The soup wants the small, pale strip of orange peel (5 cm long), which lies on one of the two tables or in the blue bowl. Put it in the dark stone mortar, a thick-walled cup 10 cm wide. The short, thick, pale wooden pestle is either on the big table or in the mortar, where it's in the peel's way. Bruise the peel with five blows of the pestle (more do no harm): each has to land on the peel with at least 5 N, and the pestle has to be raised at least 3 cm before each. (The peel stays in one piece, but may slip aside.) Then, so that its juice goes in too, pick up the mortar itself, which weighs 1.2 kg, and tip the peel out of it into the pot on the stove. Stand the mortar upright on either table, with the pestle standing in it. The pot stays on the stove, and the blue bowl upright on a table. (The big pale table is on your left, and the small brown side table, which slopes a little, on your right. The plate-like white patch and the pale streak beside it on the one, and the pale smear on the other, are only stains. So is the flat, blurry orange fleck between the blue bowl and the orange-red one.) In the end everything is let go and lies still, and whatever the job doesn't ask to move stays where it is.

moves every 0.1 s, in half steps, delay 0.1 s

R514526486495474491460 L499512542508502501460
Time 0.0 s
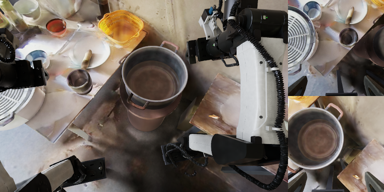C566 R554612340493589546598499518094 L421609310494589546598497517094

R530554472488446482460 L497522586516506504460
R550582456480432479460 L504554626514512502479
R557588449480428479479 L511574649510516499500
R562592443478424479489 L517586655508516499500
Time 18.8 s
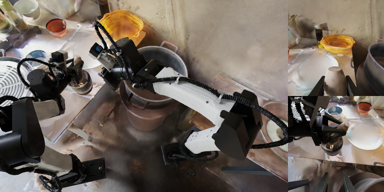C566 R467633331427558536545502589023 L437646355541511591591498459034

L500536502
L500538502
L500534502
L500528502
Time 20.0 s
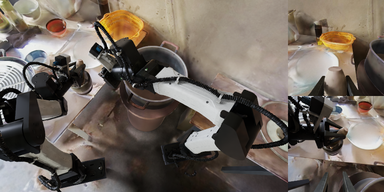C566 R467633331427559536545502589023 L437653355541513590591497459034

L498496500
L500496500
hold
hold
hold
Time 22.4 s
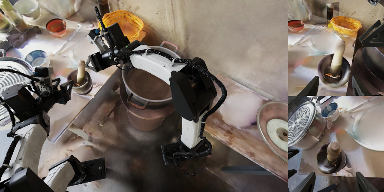C566 R452645351421560515551548571066 L427646329524539589597488479055

R476502501484494512500 L466530405422456508500
R483496494493492509500 L465524395420454508500
R485494494495494507500 L468516389418452510500
R487498494497494506500 L475496408430460509500
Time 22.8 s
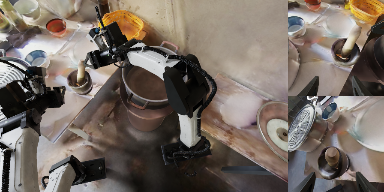C566 R450646353420558512550555567066 L422645318503564576599490504055

R487500494497494506500 L481482427442466509500
R489502495498494504500 L487490446459478505500
R492504497498496504500 L491508461469484502500
R494500499 L496520469476490499500
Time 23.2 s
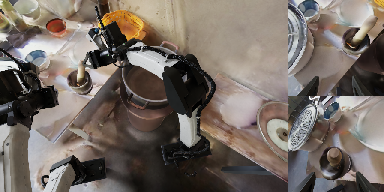C566 R449646353419557509548557567066 L419639311490578561598498519055

R496496499 L501514480484494498500
R498496502 L502506486488498498500
L501502490492498499500
L501500494494500499500
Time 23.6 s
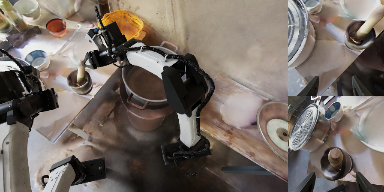C566 R448646353418556508547558567066 L419641308489582556597498522055

hold
hold
hold
hold
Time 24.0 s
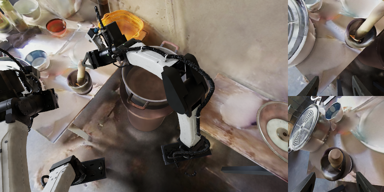C566 R448646353418556508546558567066 L419641307489584554597498523055

hold
R480512501501498496500
R465522504499496494500
R457530505499496492500
R471532492497496490500
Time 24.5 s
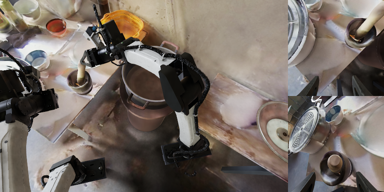C566 R445646355417555509546558568066 L419641307489584554597498523055

R477532487496498487500
R483530490496498487500
R485530494496500487500
R487534492494500485500
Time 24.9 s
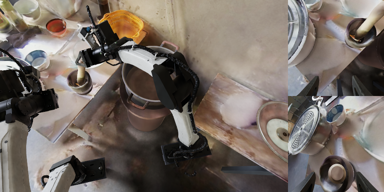C566 R440647356417555507544558569066 L419641307489584554597498523055

R489536489494500485500
R489534489496500485500
R491532489496500485500
R491532491496502485500
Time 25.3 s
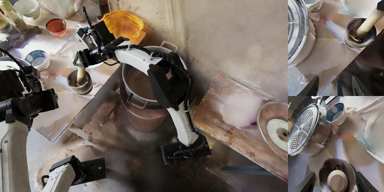C566 R437649356418556505544558569066 L419641307489584554597498523055

R497530492496502487500
R503528490496502487500
R505526491498502488500
R507524491498502488500
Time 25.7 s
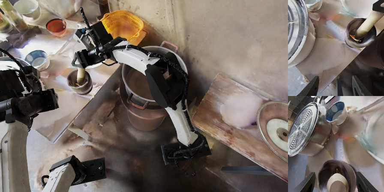C566 R436650356418557504544558569066 L419641307489584554597498523055

R505524491498502488500
R505524491498502488500
R505520491497502490500
R505514495499500494500
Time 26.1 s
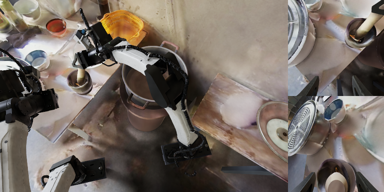C566 R436652355420559504546557568066 L419641307489584554597498523055

R504508499
R502504500
hold
hold
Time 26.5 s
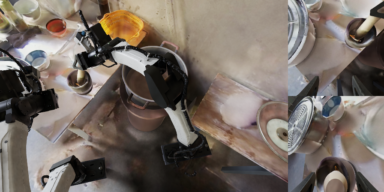C566 R436653354421561504548557567066 L419641307489584554597498522055

hold
R500500500500500500460
R500500500500500500460
R500500500500500500460
R500500500500500500467
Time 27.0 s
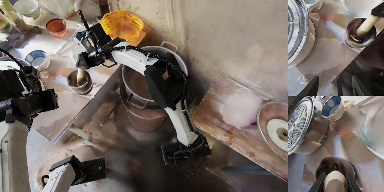C566 R436653354421561504547556568033 L419641307489584554597499522055

R500500500500500500467
R500500500500500500467
R504472502521506497490
R507444507541512493490
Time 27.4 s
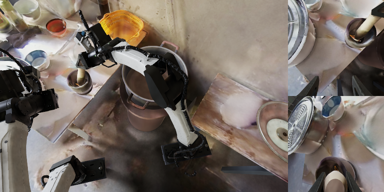C566 R436653354421561504547556568033 L419641307489584554597499522055

R504390499563514498490
R501336494580516506490
R497322490591516514490
R493322489598514521490
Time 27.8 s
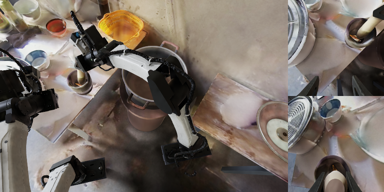C566 R436648351426564520553537577033 L419641307489584554597499522055

R496380469585510517490
R498432451569506511490
R500450470549506510490
R501436494534506514490
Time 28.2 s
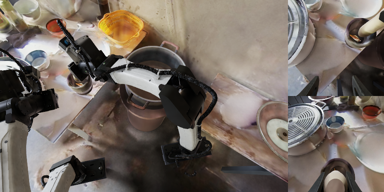C566 R435642341427556538551509585033 L419641307489584554597499522055

R500410518527508522490
R501406522523508525490
R504412519519508523490
R504414517515506522490
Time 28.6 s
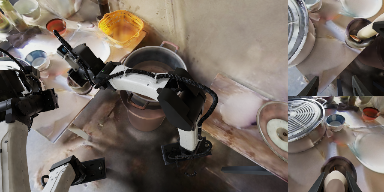C566 R435643340427554543552502586033 L419641307489584554597499522055

R503422510514504520490
R501442506510502517490
R499470506505502511490
R499498504
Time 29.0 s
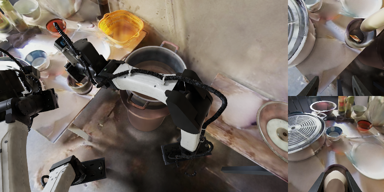C566 R435632341424544547553501585033 L419641307489583554597499522055

R499512504
R502514502
R502514502
R500514502
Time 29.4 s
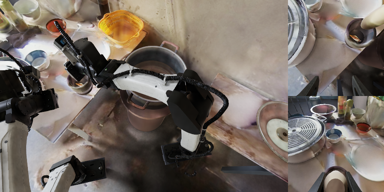C566 R435631341423543548553501585033 L419641307489583554597499522055

R498510500
R498510500
R498510500
R498510500
R498510500
R498510500
R498510500
R498510500
R498510500
R498508500
R498504500
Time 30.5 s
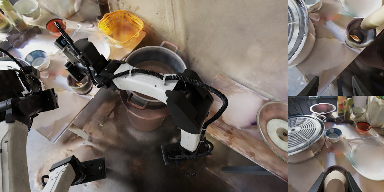C566 R435632341424544548553501585033 L419641307489583554597499522055

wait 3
R501504496
R501510494
R496548498497500494490
R494584501494500487490
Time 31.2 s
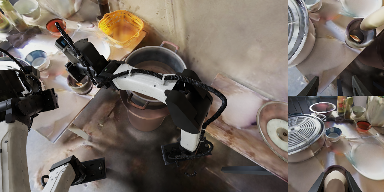C566 R435633341424544547554502584033 L419641307489583554597499522055

R490612503490500483490
R492626503488500480490
R544688469472500452490
R594746439457498428490
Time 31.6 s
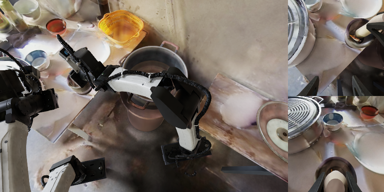C566 R434649342428553545554502584033 L419641307489583554597499522055

R597732438459498428490
R594724439458498430490
R592718439458498430490
R592720439458498430490
R594724439458498430490
R594724439458498430490
R595722437458498430490
R594722439458498430490
R594722439458498430490
R592722439458498430490
R595724437458498430490
R545602463480498465490
R497480490502498502490
R503434488507500509490
R512388485510500515490
R514382486512500518490
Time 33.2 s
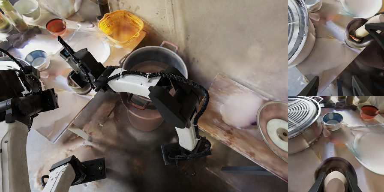C566 R433649342428553545554502584033 L419641307489583554597499522055

R514380486512500518490
R507446491505500507490
R499516496499500496490
R494568497492500487490
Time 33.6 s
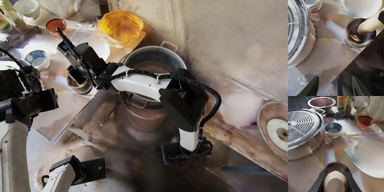C566 R434639342425547547554502584033 L419641307489583554597499522055

R492604499488500480490
R542690469470500448490
R595754437454500422490
R597724436457498426490
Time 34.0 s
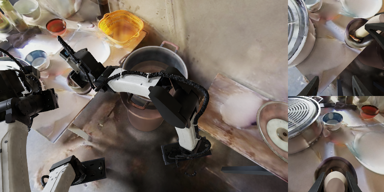C566 R433650342428553545554502584033 L419641307489583554597499522055

R595716437459498428490
R544598467480500465490
R499480496502500502490
R503434492507500509490
R509388489512500516490
R512380487512500518490
R512376487514500518490
R505440491507500507490
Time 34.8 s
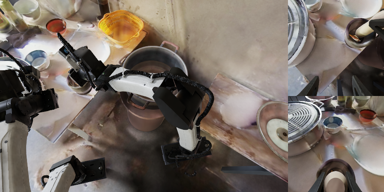C566 R434644342426550546554502584033 L419641307489583554597499522055

R499510496499500496490
R494562497494500487490
R492600499490500481490
R542688469470500448490
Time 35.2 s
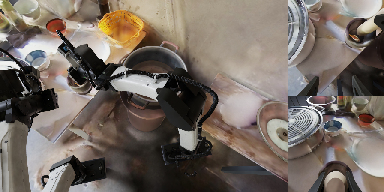C566 R434644342427550546554502584033 L419641307489583554597499522055

R592754439454498422490
R595724437457498426490
R593716437459498428490
R544598467480498465490
R497480496502500502490
R503432492507500509490
R509388489512500516490
R512380487512500518490
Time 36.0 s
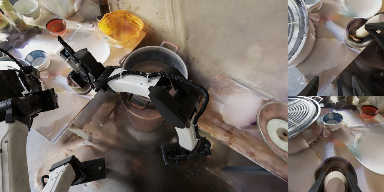C566 R433650342428553545554502584033 L419641307489583554597499522055

R512376487512500518490
R505440493507500507490
R499508496499500496490
R494562497494500487490
